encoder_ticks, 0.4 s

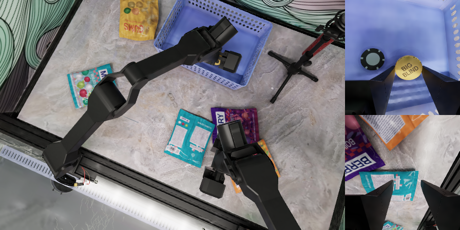R joints 39 85 53 -51 -12 127, 184 -108 75, -4 24 -97, -100 -5 3, 48. L joints -31 147 126 -40 0 -30, 524 -5 26, 42 -25 -87, -7 -97 25, 44. Camera 148 -1 761, 17 8 -98, 40 -92 0
2494,3015,2651,1471,1912,3497,48,1700,3724,3482,1597,2052,1710,44

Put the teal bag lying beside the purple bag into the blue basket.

2494,3015,2651,1471,1912,3497,49,1700,3724,3482,1596,2052,1710,63
